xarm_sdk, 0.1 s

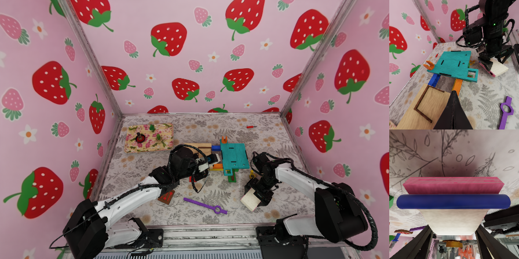R 147 -210 48, -22 27 -94, -76 -66 -1, 72. L 244 -9 225, 41 -81 -42, -90 -30 -30, 0. Camera -107 71 893, 63 -1 -78, -2 -100 0
right.set_servo_cartesian([146.6, -209.8, 47.6, -179.4, 20.5, -48.8])
right.set_gripper_position(641)
left.set_servo_cartesian([243.9, -9.1, 224.6, -144.0, -58.9, -103.3])
left.set_gripper_position(0)

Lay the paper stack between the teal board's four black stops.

right.set_servo_cartesian([143.6, -211.0, 55.8, -180.1, 20.7, -49.1])
right.set_gripper_position(276)
left.set_servo_cartesian([244.0, -9.0, 224.3, -144.1, -58.8, -103.2])
